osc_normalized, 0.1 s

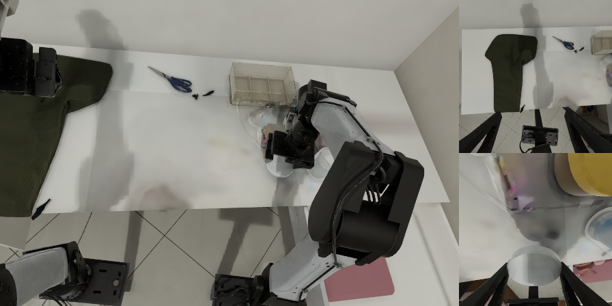R 326 -229 66, -2 0 -100, -7 -100 0, 73. L 261 272 319, 47 4 -88, 13 -99 2, 94. Camera -5 -5 699, 46 -12 -88, 10 -98 18

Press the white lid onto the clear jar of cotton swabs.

[0.033, -0.096, 0.079, 0.004, -0.005, 0.032, 0.32, 0.000, 0.000, 0.000, 0.000, 0.000, 0.000, -1.00]
